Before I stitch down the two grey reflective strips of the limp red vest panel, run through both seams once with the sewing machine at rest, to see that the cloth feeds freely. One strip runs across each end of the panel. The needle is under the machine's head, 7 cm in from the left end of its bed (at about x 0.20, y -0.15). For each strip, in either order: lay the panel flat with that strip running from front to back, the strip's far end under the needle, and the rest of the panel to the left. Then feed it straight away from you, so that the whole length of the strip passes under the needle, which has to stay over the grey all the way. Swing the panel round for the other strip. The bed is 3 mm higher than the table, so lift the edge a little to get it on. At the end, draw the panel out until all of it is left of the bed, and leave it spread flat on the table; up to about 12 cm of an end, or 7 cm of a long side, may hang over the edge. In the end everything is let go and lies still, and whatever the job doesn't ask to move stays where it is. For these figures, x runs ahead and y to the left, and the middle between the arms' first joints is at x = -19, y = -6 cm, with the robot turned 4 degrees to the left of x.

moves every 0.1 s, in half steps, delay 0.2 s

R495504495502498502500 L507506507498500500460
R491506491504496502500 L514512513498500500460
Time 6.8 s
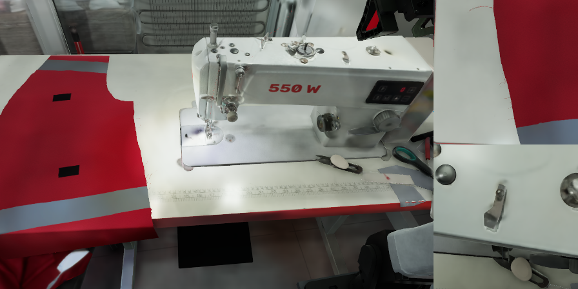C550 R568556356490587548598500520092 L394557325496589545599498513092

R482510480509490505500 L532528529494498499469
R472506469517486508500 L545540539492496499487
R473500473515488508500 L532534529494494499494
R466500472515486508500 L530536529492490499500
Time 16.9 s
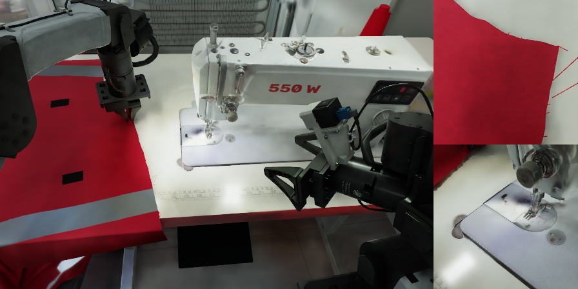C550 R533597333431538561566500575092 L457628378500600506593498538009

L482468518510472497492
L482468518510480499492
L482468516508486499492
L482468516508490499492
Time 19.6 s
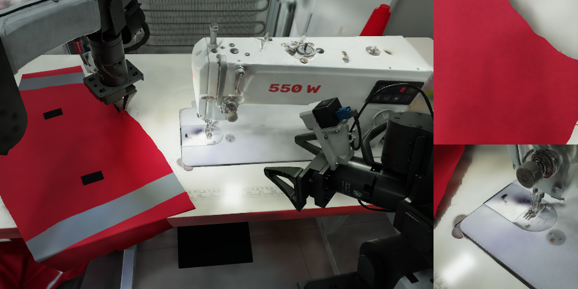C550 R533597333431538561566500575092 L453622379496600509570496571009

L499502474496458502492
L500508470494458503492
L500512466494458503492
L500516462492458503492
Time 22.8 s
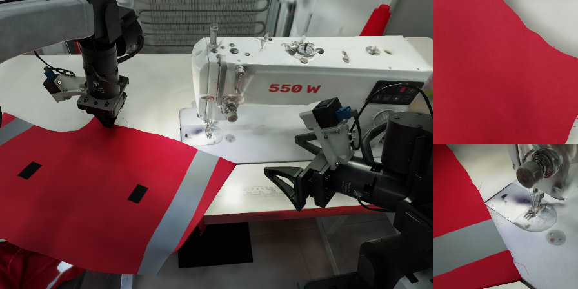C550 R533597333431538561566500575092 L449621366490599501515501599009

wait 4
L500500500500500498492
L498496500499498494492
L496488500499492492492
L494482501499488490492
L494474503501486490492
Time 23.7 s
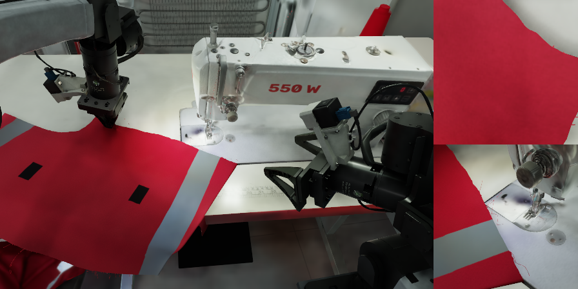C550 R533597333431538561566500575092 L450621366491600500515501599009

L491466505501484488492
L487462508503486488492
L485464510505486487492
L487468508505490491492
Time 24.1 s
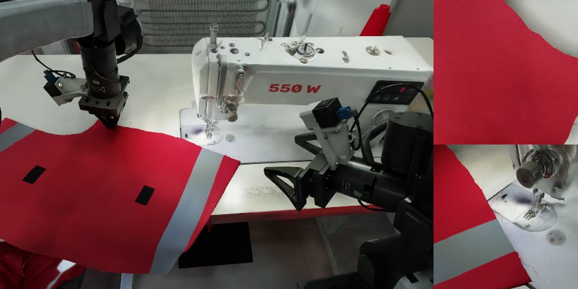C550 R533597333431538561566500575092 L451620365495600498511503599009

L489468507505492493492
L489468507505494495492
L487468508505496495492
L487468508506496497492
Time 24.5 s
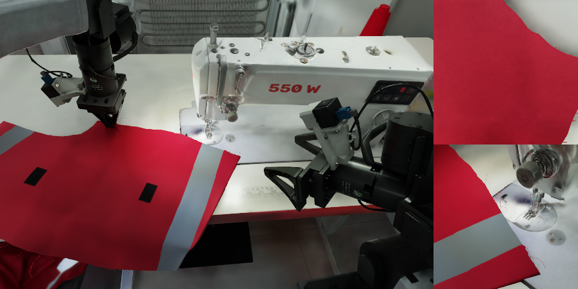C550 R533597333431538561566500575092 L451620366498600497507503600009

L489470509508496497492
L493474509508498497492
L496482504
L498496502
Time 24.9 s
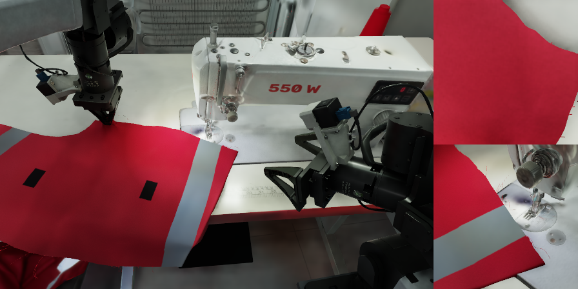C550 R533597333431538561566500575092 L450618366500600498505502600009

hold
L500506500
L500506500
L500506498
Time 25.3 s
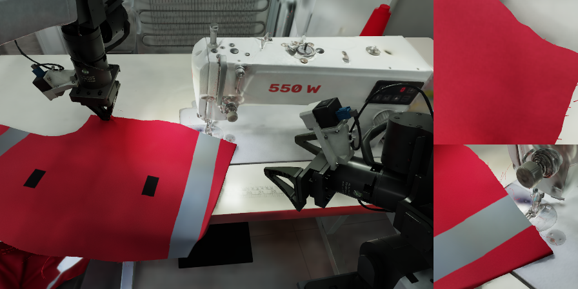C550 R533597333431538561566500575092 L449615366500600500505500600009

L500506498
L500504498
L500504498
L500504498
L500504498
L500504498
L500504498
L500504498
L500504498
L500504498
L500504498
L500504498
L500508498
L500510496
L499516492498496502492
L499518490
L498520486498492502492
L500520486500492500492
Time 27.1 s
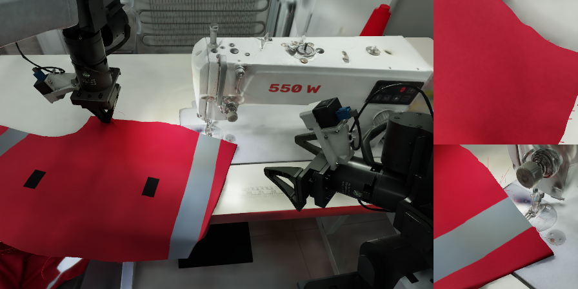C550 R533597333431538561566500575092 L449618366500600499505501600009

L500516484502490500492
L502510486504488500492
L503498490504490500492
L505498491502490500492
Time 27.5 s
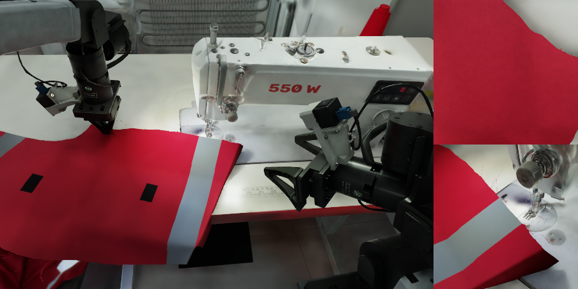C550 R533597333431538561566500575092 L449624364500600498502502600009

L505500491502490500492
L505502491504488500492
L505502491504486500492
L505500491504486500492
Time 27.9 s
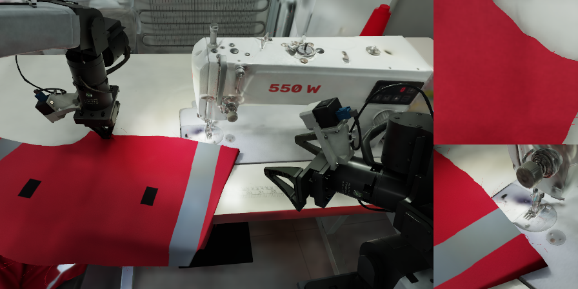C550 R533597333431538561566500575092 L448626362500600498497502600009

L505498493502488500492
L507494495502490500492
L508494497504490500492
L508494497504492500492
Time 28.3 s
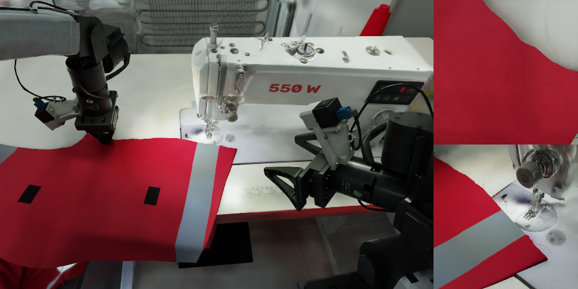C550 R533597333431538561566500575092 L448629361500600498492502600009

L506492497
L506488499
L506486499
L506486499
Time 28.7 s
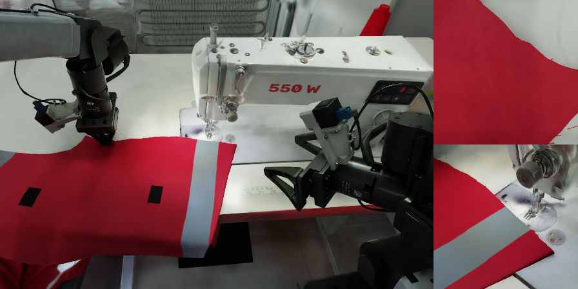C550 R533597333431538561566500575092 L448629361500600498488502599009

L508486499
L504488500
L504494500
L504498498
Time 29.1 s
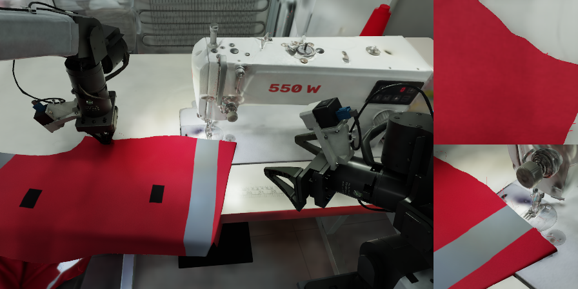C550 R533597333431538561566500575092 L448628361500600499487501599009

L504502498
L504502500
hold
hold
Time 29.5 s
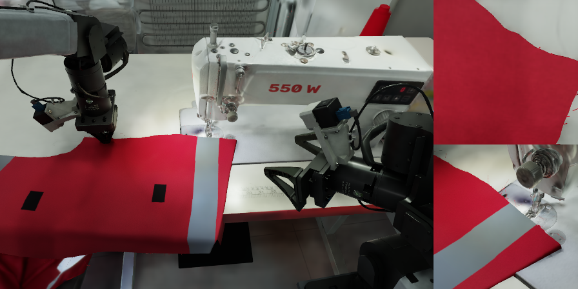C550 R533597333431538561566500575092 L448628361500600499487501599009

hold
hold
hold
L500500502498502504492
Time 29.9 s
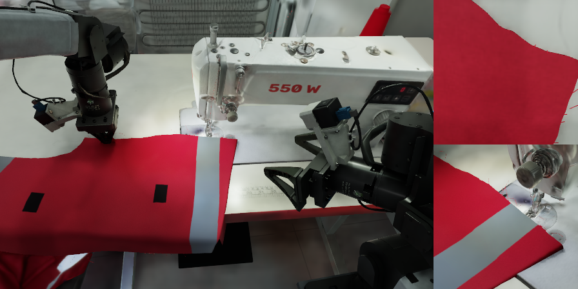C550 R533597333431538561566500575092 L448628361500600499487501599009

L500502502499502508492
L499502510499504510492
L497506512499504510492
L496514517497506512492
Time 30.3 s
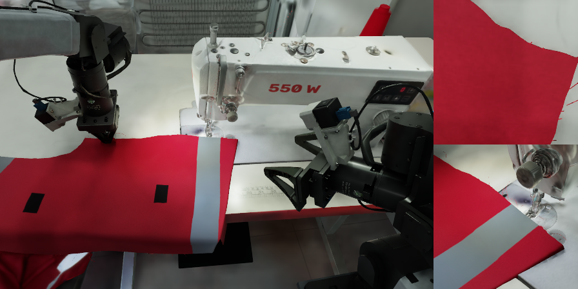C550 R533597333431538561566500575092 L449627361499600500488500599009

L494524515494508515492
L492528521493508513492
L493528523495508509492
L492526521495508507492
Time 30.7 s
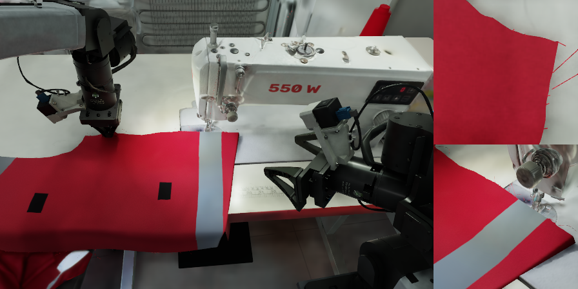C550 R533597333431538561566500575092 L449625364495600501490498599009

L492524519495508505492
L490524517495508505492
L490526517493508505492
L488526516493506505492
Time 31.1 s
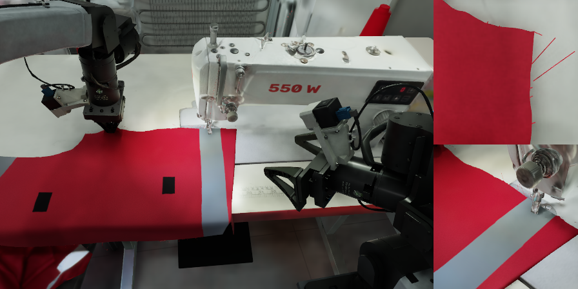C550 R533597333431538561566500575092 L450625367493600502492497600009

L487528514493506505492
L487526510493504505492
L489526507494504503492
L489526505494504503492
